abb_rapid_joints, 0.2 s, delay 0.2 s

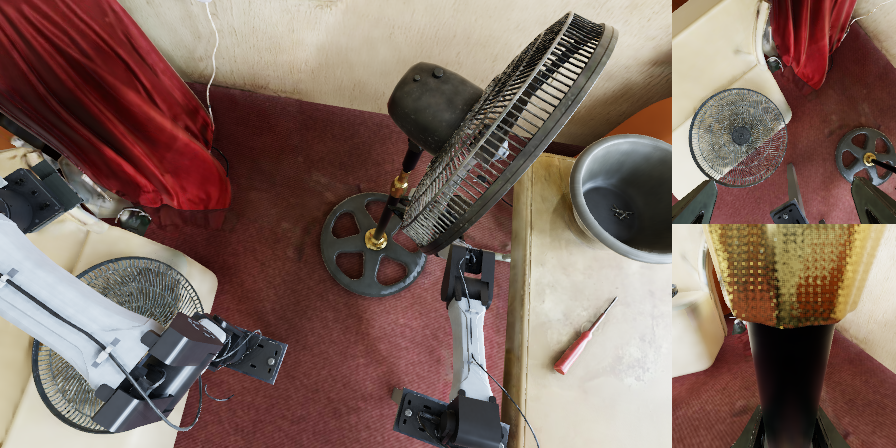R joints 7 202 137 49 -74 -14, 514 -3 -215, 14 99 -8, 99 -15 -3, 33. L joints 73 76 99 -84 6 11, 98 490 311, 24 44 -87, 87 -49 0, 92. Camera 52 23 799, 32 11 -94, 32 -95 0
T_ROB_R: MoveAbsJ [6.9,201.7,136.8,48.7,-74.0,-14.1], vmax, fine, tool0;
T_ROB_R: g_MoveTo 32.8;
T_ROB_L: MoveAbsJ [73.1,76.4,99.2,-83.6,6.1,11.3], vmax, fine, tool0;
T_ROB_L: g_MoveTo 92.2;

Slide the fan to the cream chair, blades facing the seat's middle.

T_ROB_R: MoveAbsJ [7.7,199.3,134.8,55.4,-69.9,-10.5], vmax, fine, tool0;
T_ROB_R: g_MoveTo 0.0;
